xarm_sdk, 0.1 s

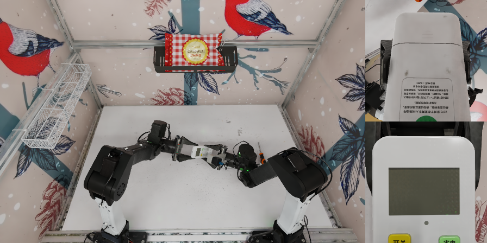R 334 -35 122, 42 90 -10, 68 -24 70, 54. L 320 15 151, -8 -97 -23, 68 -22 70, 54. Camera -126 70 885, 64 -1 -77, -1 -100 0
right.set_servo_cartesian([334.1, -35.4, 121.5, 98.5, -45.3, 148.9])
right.set_gripper_position(496)
left.set_servo_cartesian([319.7, 15.3, 151.4, 107.9, 42.8, 7.8])
left.set_gripper_position(497)

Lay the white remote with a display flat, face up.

right.set_servo_cartesian([333.4, -36.2, 120.8, 98.6, -45.3, 148.9])
right.set_gripper_position(383)
left.set_servo_cartesian([319.7, 15.2, 151.5, 107.9, 42.9, 7.8])
left.set_gripper_position(761)
